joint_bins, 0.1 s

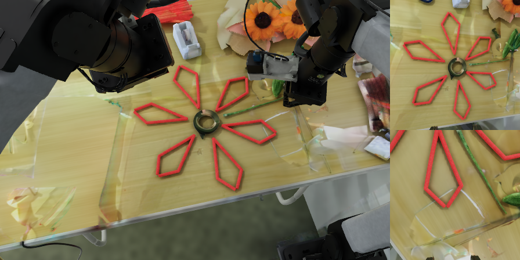R joints 2 90 78 -71 -6 -63, 300 -282 155, 12 11 -99, 90 -42 6, 28. L joints -50 113 139 -85 -8 -52, 304 -12 321, 44 -31 -84, 1 -94 34, 27. Camera -4 1 703, 44 -13 -89, -23 -97 3

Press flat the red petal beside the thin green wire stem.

124 132 145 112 124 124 78 128 128 128 128 128 128 77
